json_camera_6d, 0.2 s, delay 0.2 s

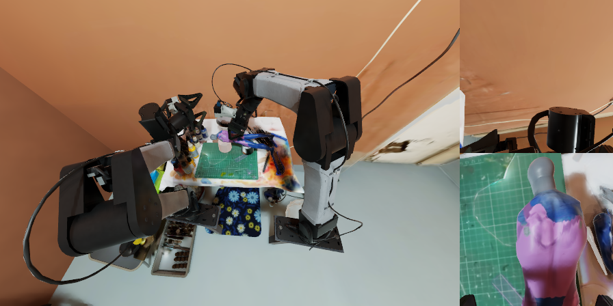R 13 -96 584, -38 51 77, 22 -76 62, 79. L -110 -186 505, 65 -68 35, -2 -47 -88, 84. Camera 548, -9 -59 -80
{"right": {"position": [0.013, -0.096, 0.584], "rotation": [-0.898, -0.405, -0.173, 0.223, -0.756, 0.615], "gripper": 0.079}, "left": {"position": [-0.110, -0.186, 0.505], "rotation": [-0.760, -0.568, 0.316, -0.018, -0.468, -0.884], "gripper": 0.084}}

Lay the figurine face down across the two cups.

{"right": {"position": [0.019, -0.141, 0.529], "rotation": [-0.888, -0.404, -0.222, 0.213, -0.786, 0.580], "gripper": 0.079}, "left": {"position": [-0.110, -0.186, 0.505], "rotation": [-0.760, -0.569, 0.314, -0.017, -0.466, -0.885], "gripper": 0.085}}
